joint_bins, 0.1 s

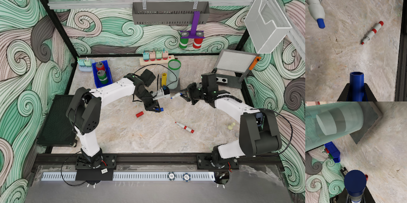R joints 12 83 44 -8 -33 76, 336 -139 125, 45 66 -60, -55 -33 -77, 17. L joints -39 106 78 -47 33 30, 247 -13 108, -18 -56 -81, -92 -19 33, 19. Camera -157 2 876, 51 2 -86, 0 -100 -2

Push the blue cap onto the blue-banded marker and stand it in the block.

128 128 128 128 128 128 0 127 130 132 129 125 116 0
